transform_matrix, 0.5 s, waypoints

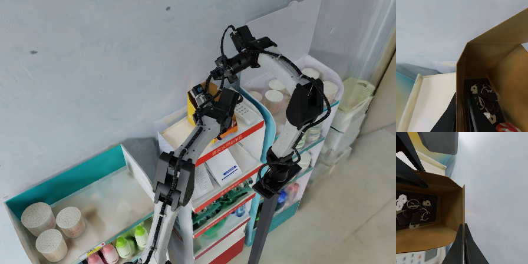R 341 -270 310, 57 55 -61, 76 -6 65, 2. L 294 -170 237, 83 -20 -53, -18 -98 9, 16. Camera -357 443 1097, 50 -47 -73, -69 -73 0
right matrix: -0.321 0.755 0.571 0.341 0.834 -0.060 0.549 -0.270 0.449 0.653 -0.610 0.310; gripper: 0.002
left matrix: 0.533 -0.179 0.827 0.294 -0.023 -0.980 -0.197 -0.170 0.846 0.086 -0.527 0.237; gripper: 0.016

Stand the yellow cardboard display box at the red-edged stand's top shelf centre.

right matrix: -0.368 0.745 0.557 0.338 0.808 -0.041 0.588 -0.263 0.461 0.666 -0.587 0.308; gripper: 0.000
left matrix: 0.531 -0.173 0.830 0.294 0.001 -0.979 -0.205 -0.171 0.847 0.110 -0.519 0.236; gripper: 0.000
